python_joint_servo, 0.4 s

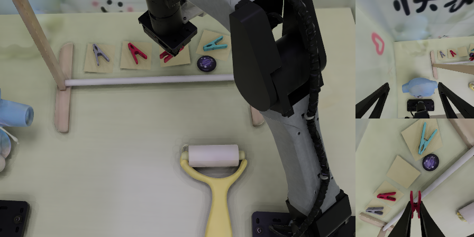R joints 39 129 113 -73 6 83, 352 -45 84, 7 -7 -100, -69 -72 0, 17. L joints 12 76 99 -84 6 11, 274 351 322, 49 0 -87, -1 -100 -1, 93. Camera -100 -87 703, 43 3 -90, 5 -100 -1
right.servo_j([0.683, 2.248, 1.970, -1.281, 0.099, 1.442])
right.gripper.move(0.017)
left.servo_j([0.216, 1.329, 1.722, -1.458, 0.107, 0.196])
left.gripper.move(0.093)

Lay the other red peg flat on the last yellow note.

right.servo_j([0.629, 2.420, 2.168, -1.291, 0.092, 1.148])
right.gripper.move(0.009)
